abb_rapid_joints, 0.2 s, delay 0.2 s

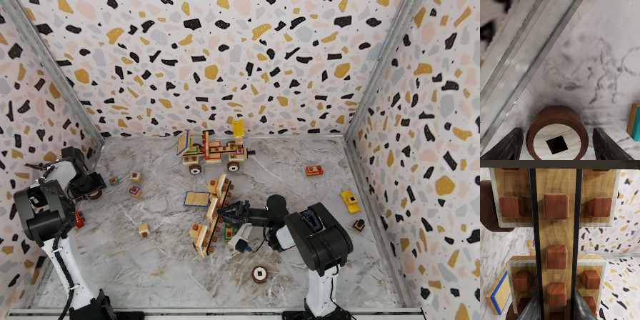R joints 23 108 32 76 -61 -90, 286 -24 140, 10 99 0, 0 0 100, 31. L joints 23 133 103 -47 -3 -13, 457 506 17, 21 15 -97, 59 -81 0, 68. Camera -118 -107 907, 63 2 -77, 0 -100 -3
T_ROB_R: MoveAbsJ [22.6,108.5,32.0,75.6,-61.4,-90.3], vmax, fine, tool0;
T_ROB_R: g_MoveTo 31.1;
T_ROB_L: MoveAbsJ [22.7,132.6,103.2,-46.9,-2.8,-12.9], vmax, fine, tool0;
T_ROB_L: g_MoveTo 67.8;

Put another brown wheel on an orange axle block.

T_ROB_R: g_MoveTo 0.0;
T_ROB_L: MoveAbsJ [22.6,132.8,103.8,-47.4,-2.9,-13.3], vmax, fine, tool0;
T_ROB_L: g_MoveTo 59.3;
